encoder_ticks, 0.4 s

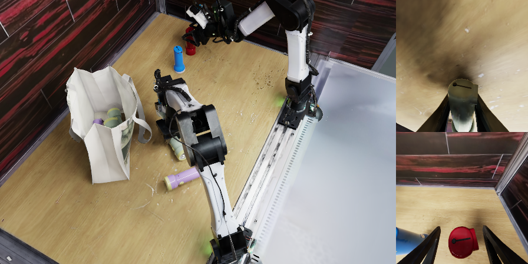R joints -16 107 52 32 -19 -7, 495 -387 107, 92 7 -39, 8 -100 0, 72. L joints -42 131 105 -65 -8 -10, 336 37 17, 6 15 -99, -53 -83 -16, 36. Camera -17 518 969, 25 -48 -84, -89 -46 0
1863,3267,2638,2408,1835,1963,72,1564,3543,3239,1304,1954,1938,36

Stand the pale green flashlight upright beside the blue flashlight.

1856,3214,2630,2360,1828,1959,71,1555,3483,3201,1341,1947,1934,0
